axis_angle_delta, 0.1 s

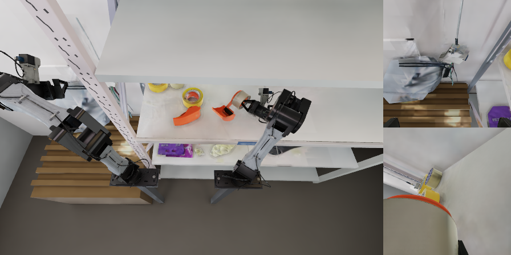R 383 -277 66, 63 76 -17, 31 -45 -84, 15. L 273 505 304, 82 0 -57, 1 -100 2, 92. Camera -177 -15 851, 46 0 -89, 2 -100 1

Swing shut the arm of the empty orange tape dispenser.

right position: -1.8 4.4 3.7; rotation: 0.32 -0.57 0.76 8.3; gripper: 0.0
left position: 0.0 0.0 0.0
